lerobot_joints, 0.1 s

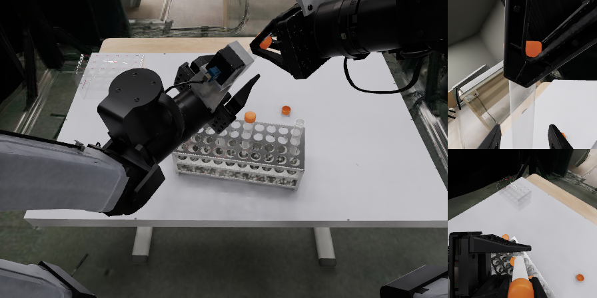R joints 23 67 67 -37 -21 -13, 299 -38 296, 55 63 -56, 74 -67 -4, 20. L joints -32 82 23 64 12 26, 322 -13 235, 72 -69 9, -58 -67 -46, 45. Camera -56 14 549, 59 0 -81, 0 -100 0
{"right_j1.pos": 22.8, "right_j2.pos": 67.4, "right_j3.pos": 67.3, "right_j4.pos": -36.8, "right_j5.pos": -21.3, "right_j6.pos": -13.3, "right_grip.pos": 21, "left_j1.pos": -32.1, "left_j2.pos": 82.3, "left_j3.pos": 23.2, "left_j4.pos": 64.2, "left_j5.pos": 11.7, "left_j6.pos": 26.4, "left_grip.pos": 48}

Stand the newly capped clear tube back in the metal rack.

{"right_j1.pos": 22.2, "right_j2.pos": 68.5, "right_j3.pos": 68.8, "right_j4.pos": -38.5, "right_j5.pos": -19.8, "right_j6.pos": -12.4, "right_grip.pos": 10, "left_j1.pos": -31.9, "left_j2.pos": 81.6, "left_j3.pos": 22.4, "left_j4.pos": 64.3, "left_j5.pos": 11.8, "left_j6.pos": 26.4, "left_grip.pos": 48}
